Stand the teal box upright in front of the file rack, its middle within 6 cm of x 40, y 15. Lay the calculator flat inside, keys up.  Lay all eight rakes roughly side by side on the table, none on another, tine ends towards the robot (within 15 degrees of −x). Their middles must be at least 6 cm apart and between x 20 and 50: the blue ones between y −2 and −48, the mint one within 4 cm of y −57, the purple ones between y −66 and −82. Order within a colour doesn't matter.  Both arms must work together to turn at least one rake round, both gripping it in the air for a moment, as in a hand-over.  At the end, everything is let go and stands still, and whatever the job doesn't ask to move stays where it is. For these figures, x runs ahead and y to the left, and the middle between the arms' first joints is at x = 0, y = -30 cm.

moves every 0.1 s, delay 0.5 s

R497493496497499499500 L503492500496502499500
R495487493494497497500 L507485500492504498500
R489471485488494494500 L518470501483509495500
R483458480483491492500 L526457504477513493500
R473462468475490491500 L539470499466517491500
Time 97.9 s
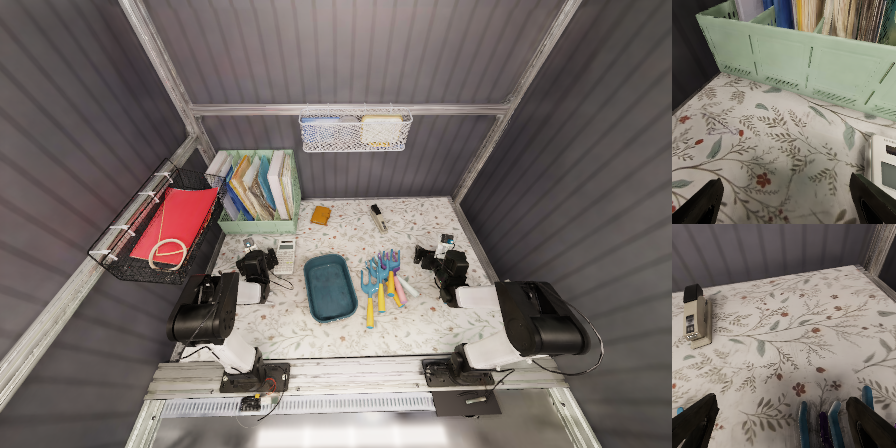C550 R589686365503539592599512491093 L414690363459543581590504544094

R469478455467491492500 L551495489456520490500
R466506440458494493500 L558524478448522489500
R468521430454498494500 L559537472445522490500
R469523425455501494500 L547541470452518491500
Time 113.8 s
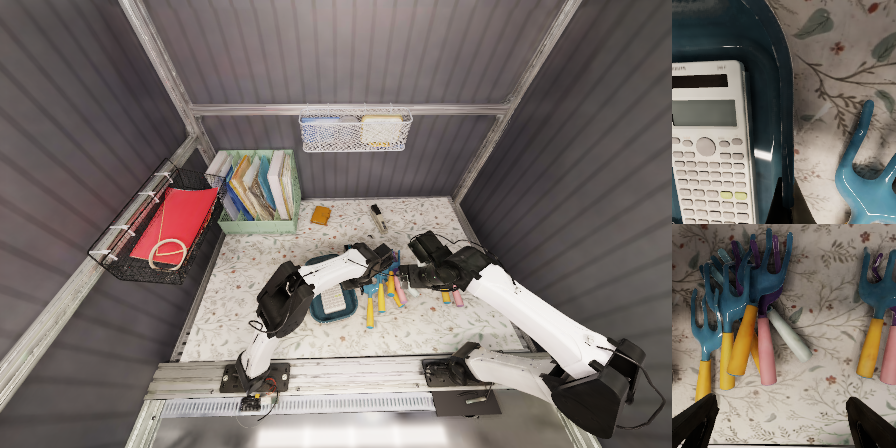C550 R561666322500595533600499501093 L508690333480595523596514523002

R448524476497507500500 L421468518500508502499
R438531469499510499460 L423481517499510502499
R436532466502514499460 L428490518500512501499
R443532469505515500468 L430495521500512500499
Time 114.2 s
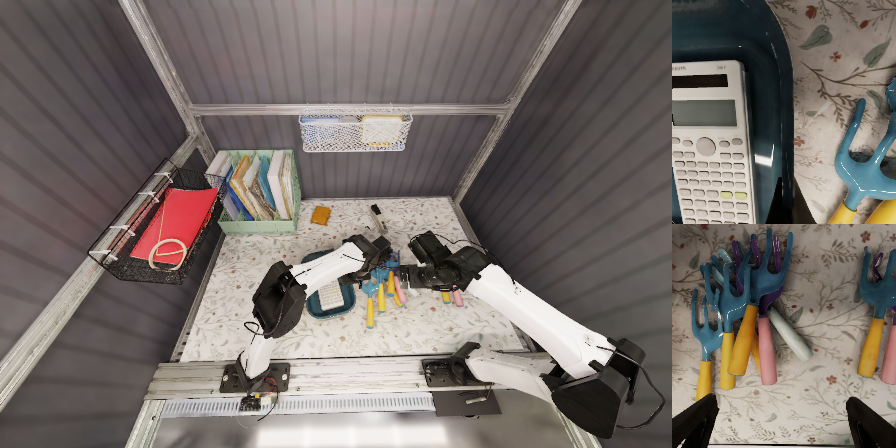C550 R558667320499595532600501502093 L497680337480596522596515522002

R451533474506516501488 L432495523502513500499
R467526488507515502494 L432494525503513499499
R480521497507512502500 L433493525504514499499
R491511504506509502500 L433492526504514499499
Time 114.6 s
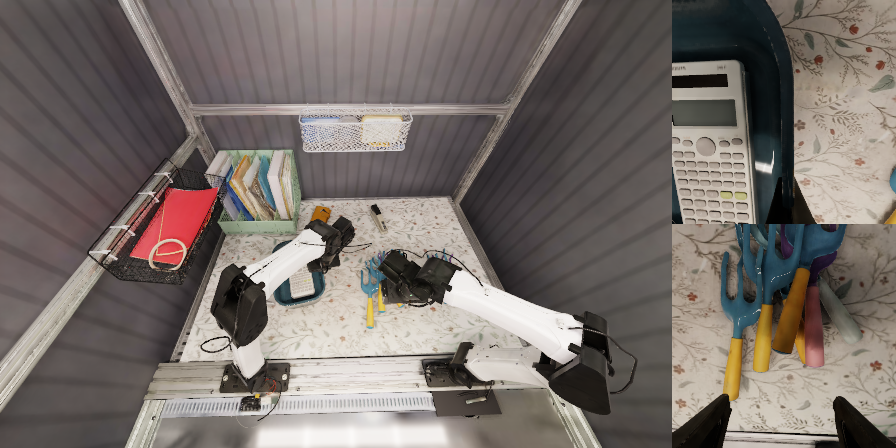C550 R540675308501596527600498504054 L474675342479596520596517520002

R496506506505506501500 L433492527505515499499
R498503505504504499500 L436495526505515500499
R500503504504502498500 L439498526505514500499
R501503504504501497500 L453508525505513500499
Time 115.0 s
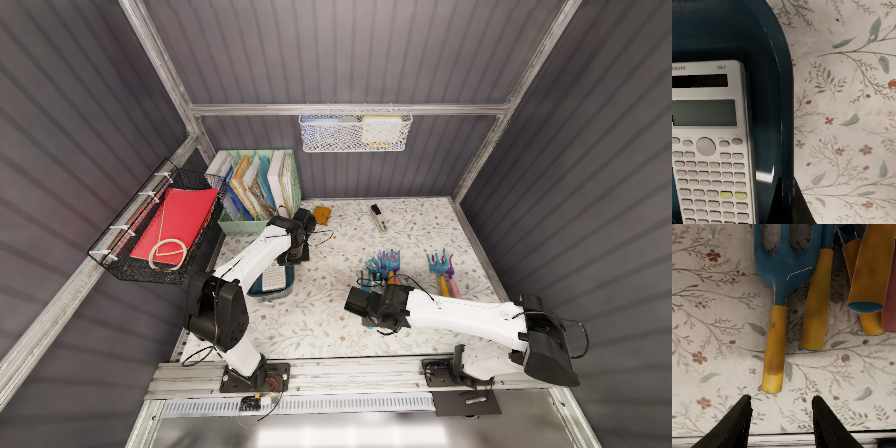C550 R527685300503596528600499495043 L450676347480596518597517515002

R501503504504501497500 L464518525505511500499
R501504503503501497500 L478525523506509500499
R501504503503501497500 L486528519506507500499
R501504503503500497500 L491525515506505500499
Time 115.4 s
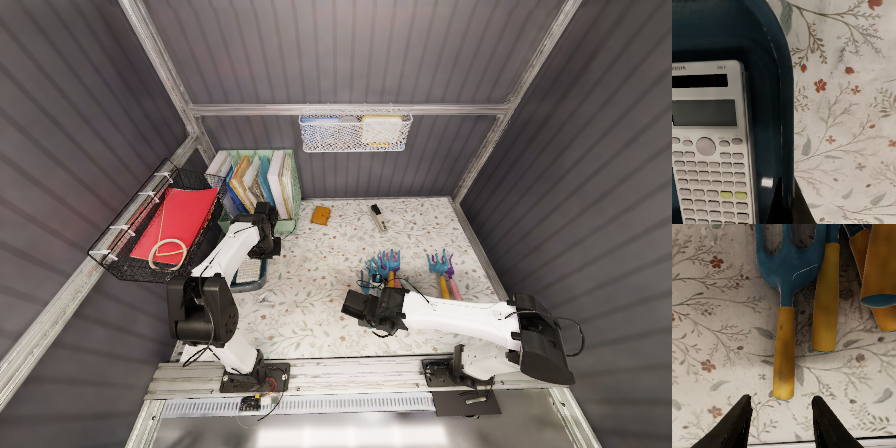C550 R525686301501595530599502490043 L427676353483597519598516509002

R501504503503500497500 L491519515506504501499
R502504503503500497500 L492509515507503501499
R502504502503500497500 L493503515507502501499
R502503502503500497500 L494500513506501501499
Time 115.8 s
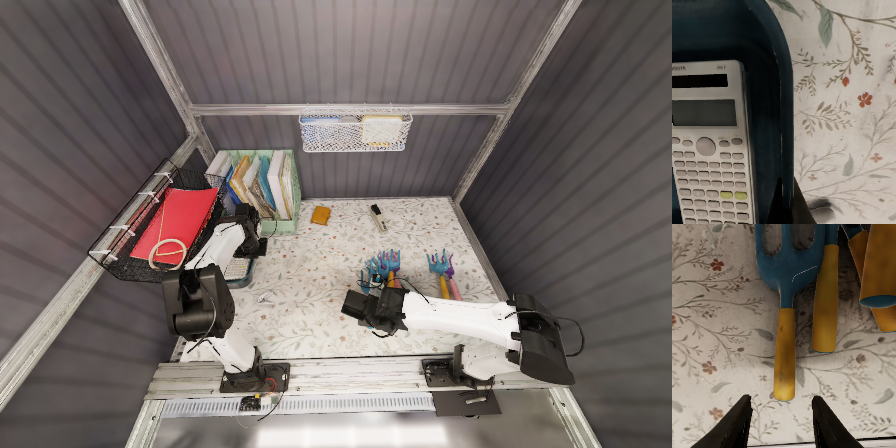C550 R525686301501595530599502489043 L418685356485597519599515502002

R501503503503500497500 L494500511505501501499
R501502503503500497500 L495500509504501501499
R501502503503500497500 L495500508504501500499
R501502503503500497500 L495500508504501500499
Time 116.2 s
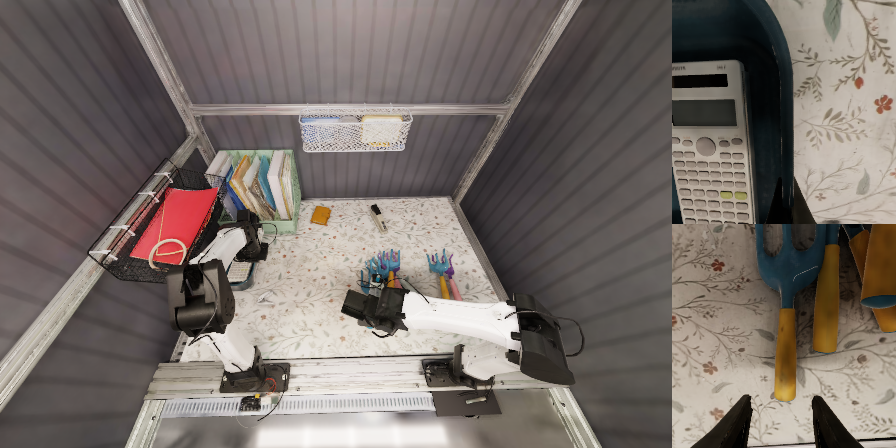C550 R525686301501595530599502489043 L418689357485597520599515500002

R501502503503500497500 L495499508504501501499
R501502503503500497500 L495500508504501501499
R501502503502500497500 L495499509504500501499
R501501502 L495499508504500501499
L495499508504500501499
L495499508504500501499
